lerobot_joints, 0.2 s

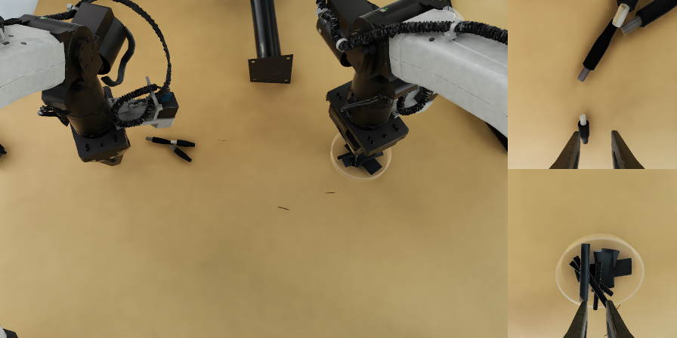R joints 27 116 86 -62 0 89, 329 -138 50, -3 -1 -100, -88 -48 3, 18. L joints -14 113 74 -54 0 54, 328 228 22, -5 1 -100, -93 -37 4, 30. Camera 2 -3 711, 40 2 -92, 1 -100 -1
{"right_j1.pos": 27.4, "right_j2.pos": 116.0, "right_j3.pos": 86.0, "right_j4.pos": -61.6, "right_j5.pos": -0.4, "right_j6.pos": 88.7, "right_grip.pos": 19, "left_j1.pos": -14.2, "left_j2.pos": 112.6, "left_j3.pos": 74.1, "left_j4.pos": -54.3, "left_j5.pos": 0.0, "left_j6.pos": 54.0, "left_grip.pos": 32}

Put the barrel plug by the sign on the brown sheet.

{"right_j1.pos": 27.4, "right_j2.pos": 116.4, "right_j3.pos": 86.1, "right_j4.pos": -60.4, "right_j5.pos": -0.1, "right_j6.pos": 89.1, "right_grip.pos": 19, "left_j1.pos": -13.6, "left_j2.pos": 113.8, "left_j3.pos": 73.4, "left_j4.pos": -50.5, "left_j5.pos": -0.1, "left_j6.pos": 54.6, "left_grip.pos": 33}
